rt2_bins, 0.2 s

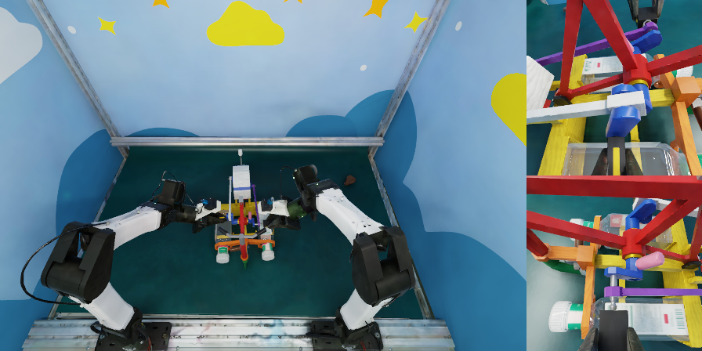R 298 -92 135, -2 71 -71, 99 9 6, 21. L 327 76 107, 13 -86 -49, -99 -8 -12, 11. Camera -99 -61 871, 63 -1 -78, -1 -100 0

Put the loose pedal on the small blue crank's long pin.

0 127 129 128 128 128 128 225 128 128 128 128 128 128 254
